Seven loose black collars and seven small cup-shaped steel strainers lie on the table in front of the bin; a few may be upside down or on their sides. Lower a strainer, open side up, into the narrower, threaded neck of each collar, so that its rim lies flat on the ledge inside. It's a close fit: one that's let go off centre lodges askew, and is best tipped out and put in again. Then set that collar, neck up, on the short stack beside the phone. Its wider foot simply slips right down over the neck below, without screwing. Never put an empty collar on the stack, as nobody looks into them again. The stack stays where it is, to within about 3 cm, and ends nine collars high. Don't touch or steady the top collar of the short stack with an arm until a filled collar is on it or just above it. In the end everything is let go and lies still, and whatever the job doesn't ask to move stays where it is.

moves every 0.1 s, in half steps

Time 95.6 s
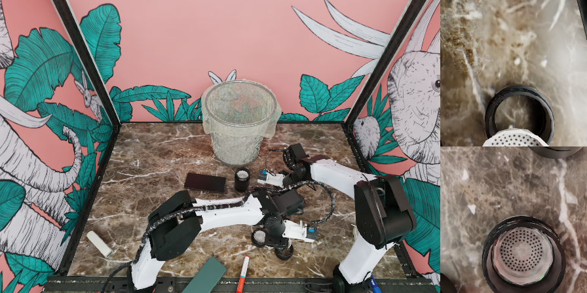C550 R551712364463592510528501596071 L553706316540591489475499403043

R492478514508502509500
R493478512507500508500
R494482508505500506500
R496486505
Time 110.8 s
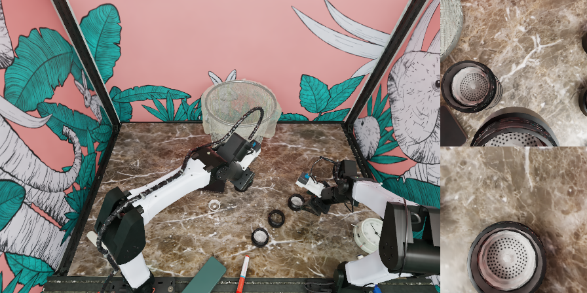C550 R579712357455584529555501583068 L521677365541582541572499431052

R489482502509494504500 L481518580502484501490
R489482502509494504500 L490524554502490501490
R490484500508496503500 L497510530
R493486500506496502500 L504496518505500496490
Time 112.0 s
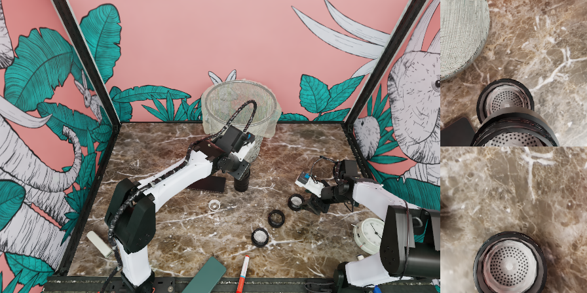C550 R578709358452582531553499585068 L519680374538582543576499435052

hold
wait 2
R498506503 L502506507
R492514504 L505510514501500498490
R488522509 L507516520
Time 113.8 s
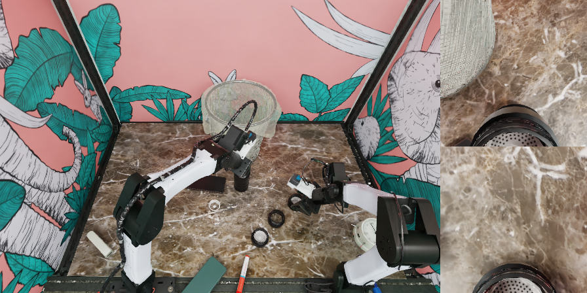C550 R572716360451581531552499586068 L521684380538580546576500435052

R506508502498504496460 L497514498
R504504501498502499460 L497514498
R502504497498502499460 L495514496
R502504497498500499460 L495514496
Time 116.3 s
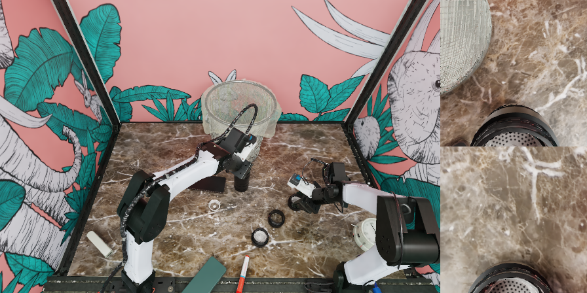C550 R573716361452582532553498585051 L522689380538582544576499435052

R501504496 L502506501
R501504496 L500506500
R502504497 L503506500
R500504497 L500508500
R500504497 L500508500
R500504497 L500508500
R502504497 L500508500
R502504497 L498508499
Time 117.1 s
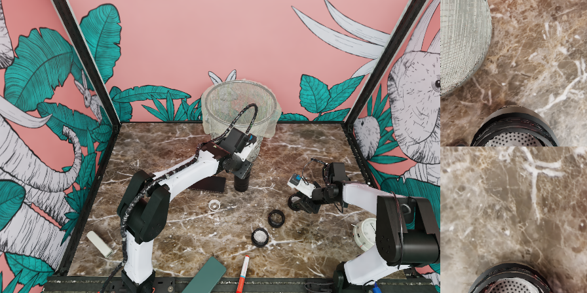C550 R573716361452582532553498585051 L522689381538581544576499435052

R502504497 L498508499
R500504497 L498508499
R500504497 L497508498
R500504497 L497506498
R502504497 L497506498
R502504497 L497506498
R501504496 L497506498
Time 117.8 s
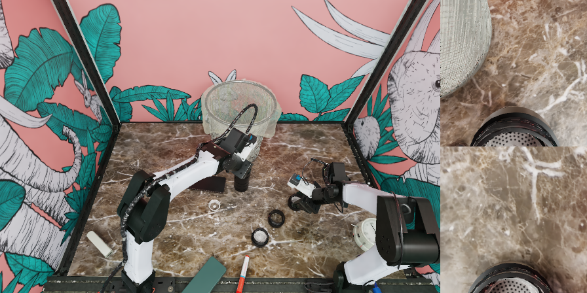C550 R573716361452582532553498585051 L522689381538581544576499435052

R500504497 L497506498498500503517
R500504497 L497506498498500503517
R501504496 L498506499498500503516
R502504497 L498496499
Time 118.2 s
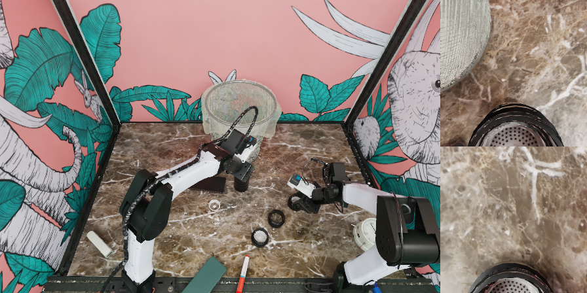C550 R573716361452582532553498585051 L522692380537583542576500435067

R502504497 L500484500
R500504497 L502482501
R500504497 L500464497
R500504497 L495446494
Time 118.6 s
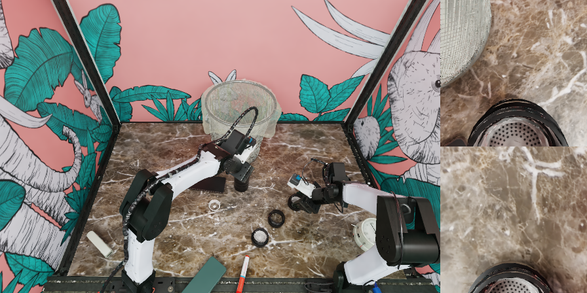C550 R573716361452582532553498585051 L521693380536584542576500435067

R502504497 L473448473504498495494
R502504497 L454446454506498495494
R502504497 L425486427508496493500
R500504497 L409528415508494493500
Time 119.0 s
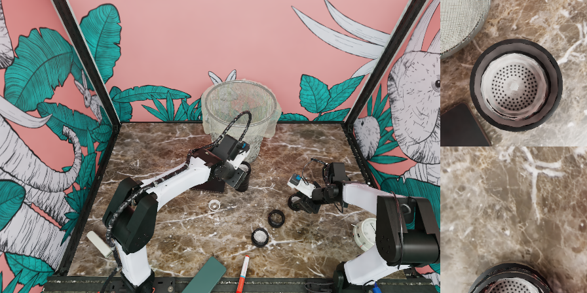C550 R573716361452582532553498585051 L512692369534585540576500435063

R500504497 L403562413508492493500
R500504497 L407568427509492492500
R501504496 L424558449514490488500
R501504496 L439550465516490485500
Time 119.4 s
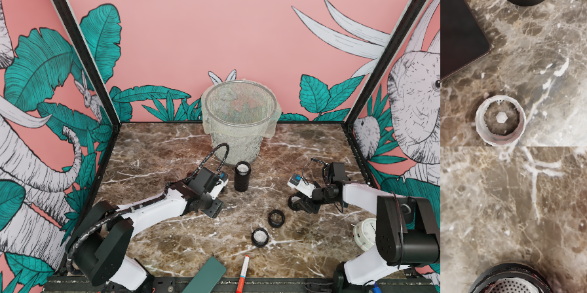C550 R573716361452582532553498585051 L494709351530587538578500437063

R501504498 L475534497516494485500
R502504497 L505520524515496486500
R502504497 L523496537515498486500
R500504497 L520492530513498490500
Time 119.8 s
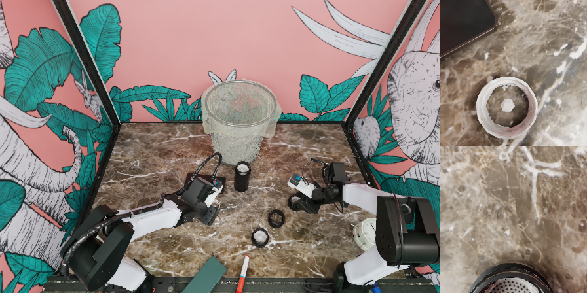C550 R573716361452582532553498585051 L492714351532585542579500439063

R500504497 L511492518509498492500
R500504497 L505492514506498495500
R502504497 L503496510504498495500
R501504496 L501498508
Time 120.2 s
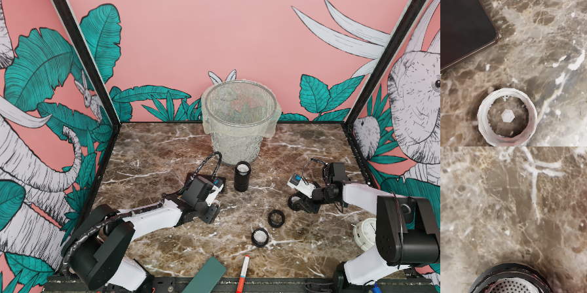C550 R573716361452582532553498585051 L493713352534583544579500439063

R501504496 L502498507
R500504497 L501500506
R501504496
R501504496
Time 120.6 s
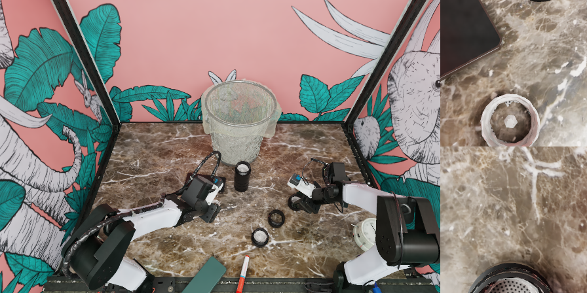C550 R573716361452582532553498585051 L493713353534582545579500439063

R502504497
R501504496
R500504497
R501504496 L502506504
R501504496 L503512512
R501504496 L505518516
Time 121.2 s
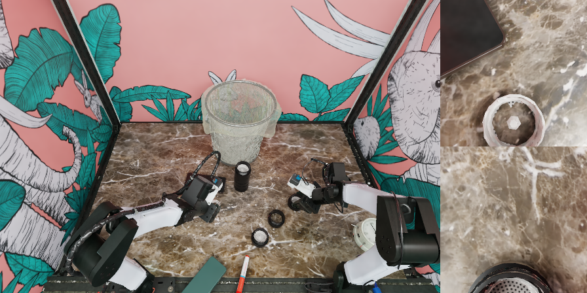C550 R573716361452582532553498585051 L492715354533583545580500440063

R501504496 L511518518
R501504496 L517514520
R501504496 L521512523505502496500
R501504496 L521510523505502496500
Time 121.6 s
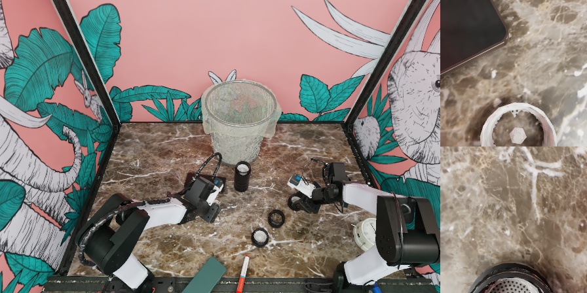C550 R573716361452582532553498585051 L493719355532584544581500441063

R501504496 L521506523505502496500
R501504496 L517496520505502496500
R501504496 L515488516508502496500
R501504496 L514482515508504496500
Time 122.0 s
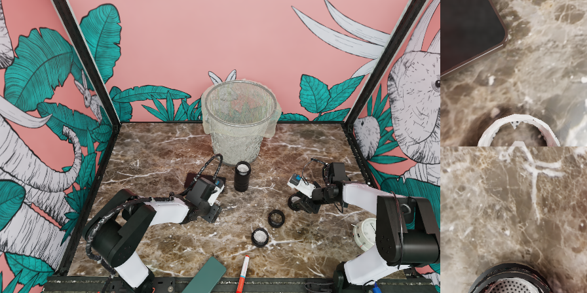C550 R573716361452582532553498585051 L494722356532584544581500441063

R501504496 L512482514505502496500
R501504496 L510486510
R501504496 L510486510
R501504496 L510486510504502498460
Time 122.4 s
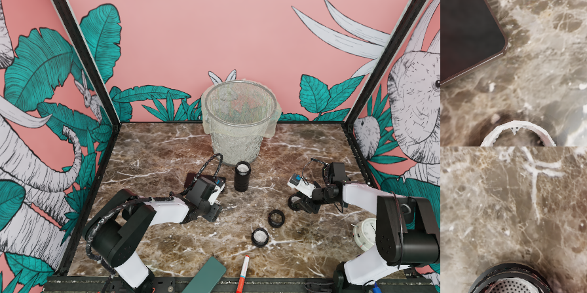C550 R573716361452582532553498585051 L495721357533583545580500441053

R501504496 L507488508504502498460
R501504496 L503494502503502500460
R501504496 L503496500502502501460
R501504496 L502496501502502501460
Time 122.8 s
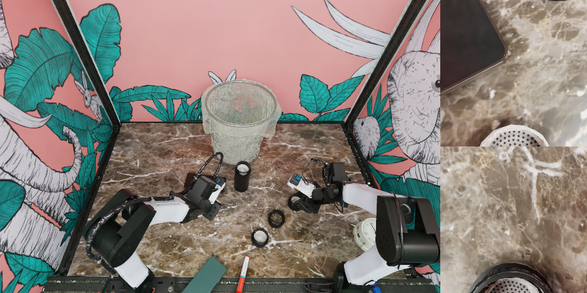C550 R573716361452582532553498585051 L495720358534582545580500440043

R501504496 L502496501
R501488496
R501472496
R487430500499506502490 L501482498
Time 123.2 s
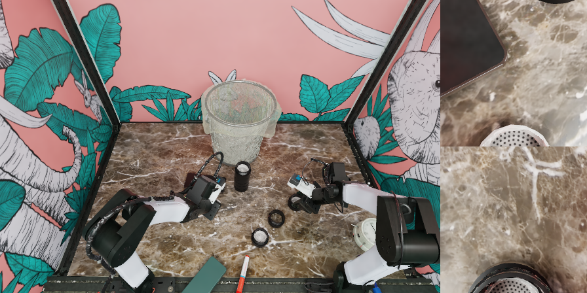C550 R573716360452582530553499585051 L495720358534582545580500440043

R474388508500510503490 L501466498
R431360529508520509490 L506424492
R395342554520528517490 L511390486
R375344562523538522490 L548410446498496499490
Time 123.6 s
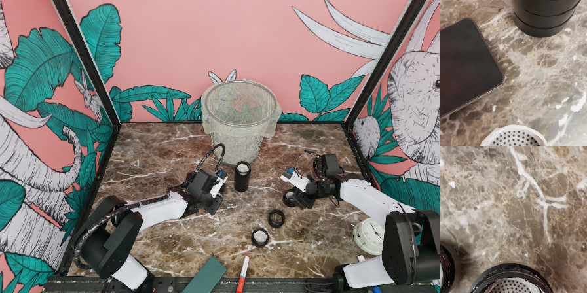C550 R565705359455584530556500583051 L497710359536581547579500439043

R374346566523546527490 L578452408493492502490
R376338577526552529490 L592502379487486508490
R373326585532554531490 L587518383487478508490
R377344586532550531490 L587512405492470507490
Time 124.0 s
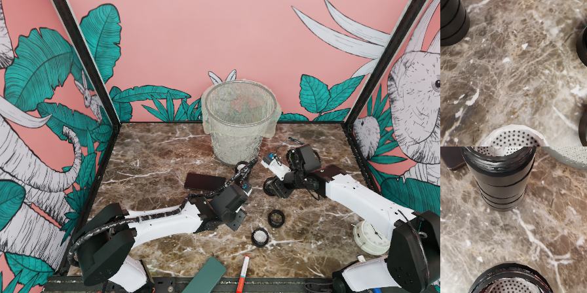C550 R543689365458580542570498572051 L518702339539581544576498435043

R383370580530546530490 L591508418495468506490
R413410567523534527490 L603506464498468503490
R436428557521524525490 L611506505499470504490
R456424550524516525490 L599514541501474506490
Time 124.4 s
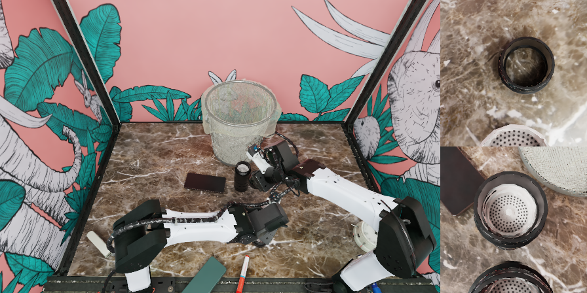C550 R532688369465580548579498561051 L541700332537581545580496440043

R464414545525510526490 L584518555501480508490
R463408540527506527490 L543528546503486510490
R463408537527502527490 L517536535502490511490
R461408536525502526490 L488534523502490511490
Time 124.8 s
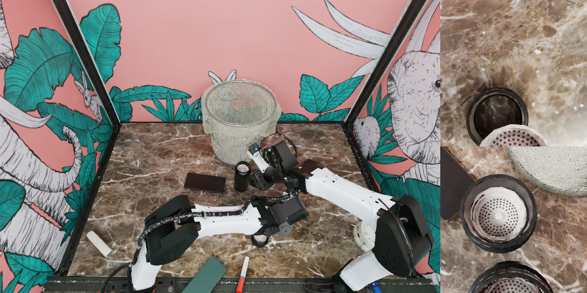C550 R532688371466579551581497558051 L553703337535581546582496443043

R461410533525500526490 L484526518501492508490
R466416529522500524490 L485516514502492507490
R475434521519500519490 L486514512502494507490
R484454511513498512490 L486514512502494507490
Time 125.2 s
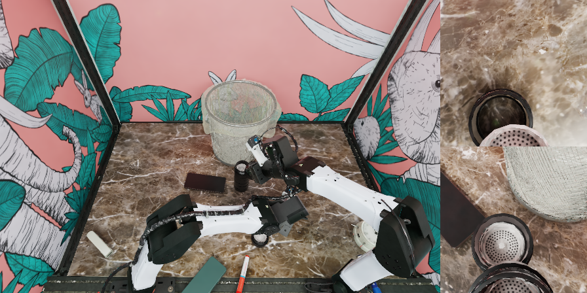C550 R529680374461572557582499557051 L552703338534582546583497444043

R491470506508498509490 L486514512502494507490
R496484502504498505490 L487514510502494507490
R497496500 L488512506501494506490
L493508502
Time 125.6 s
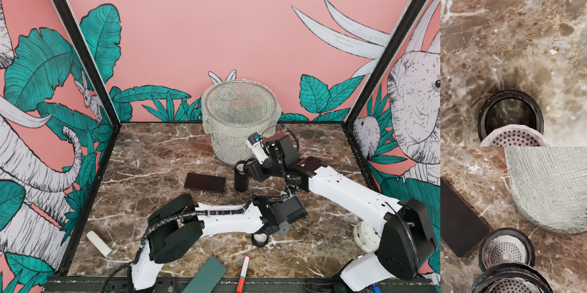C550 R528677375458569559581500558051 L551705339531582548584500445043

L494504501
hold
hold
hold
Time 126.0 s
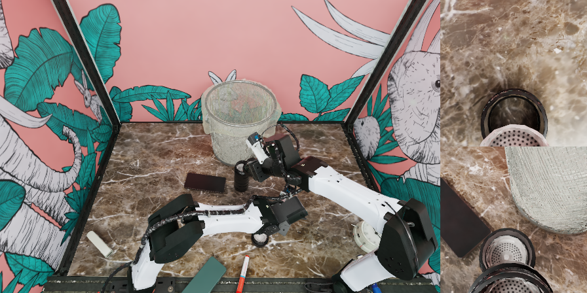C550 R528677375458569559581500558051 L551705339531582548584500446043

R503502500
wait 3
R495506506503500500490 L505508506
R487510515504500501490 L509514512
R475514527506500505490 L513522520
R467522535508500506490 L517524520
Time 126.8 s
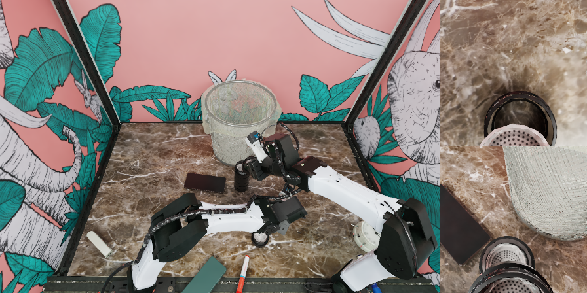C550 R526676377457567560581500558051 L550709341528583548585501448043

R466532532 L520520517
R470534527 L520514510502504494490
R477530518500500500490 L519504504502506494490
R483526513 L519498501502506494490
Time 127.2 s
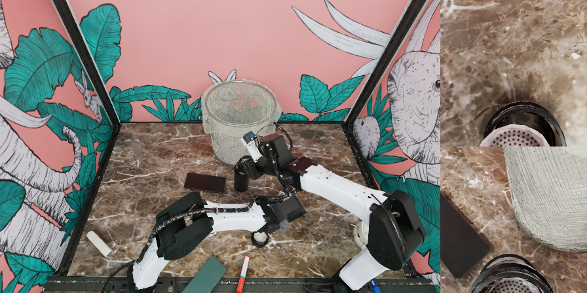C550 R523680380456566561581500558051 L551711343528583548586501449043

R488522509 L514498501501506496490
R491518506 L513500500500506497490
R492518504 L511500498500506497490
R493520502 L511500498500506497490
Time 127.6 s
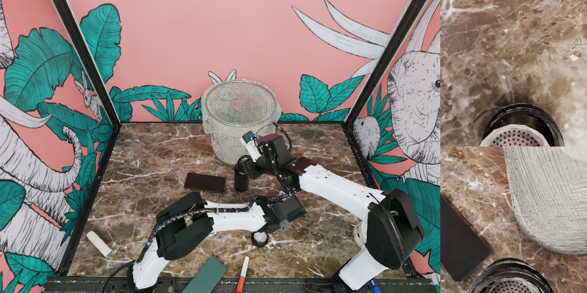C550 R523680380455565561581500558051 L551711343529583548585501448043

R493520502 L511498498
R493522502 L508498499
R496520502 L507500498
R499514502
